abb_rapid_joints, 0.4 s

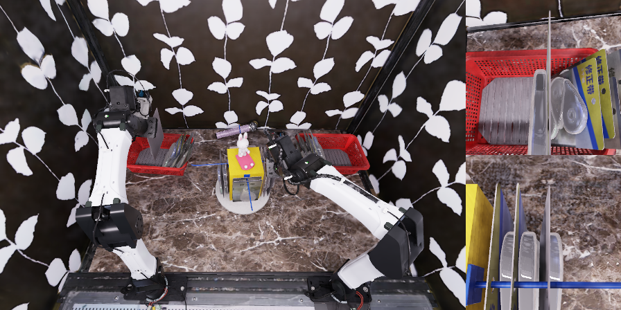R joints 38 89 81 -43 21 25, 361 -100 217, 67 7 -74, 9 -100 -1, 12. L joints 9 98 113 -61 6 12, 448 352 313, 68 1 -73, -8 -99 -8, 3. Camera -129 55 874, 63 0 -78, 1 -100 1
T_ROB_R: MoveAbsJ [37.9,89.5,81.2,-43.4,21.0,25.1], vmax, fine, tool0;
T_ROB_R: g_MoveTo 11.5;
T_ROB_L: MoveAbsJ [9.2,97.7,113.2,-61.1,5.6,12.4], vmax, fine, tool0;
T_ROB_L: g_MoveTo 2.7;

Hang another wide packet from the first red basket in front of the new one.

T_ROB_R: MoveAbsJ [38.8,90.4,83.4,-46.4,21.6,25.3], vmax, fine, tool0;
T_ROB_R: g_MoveTo 10.8;
T_ROB_L: MoveAbsJ [12.9,84.5,98.7,-63.4,10.9,12.9], vmax, fine, tool0;
T_ROB_L: g_MoveTo 0.0;
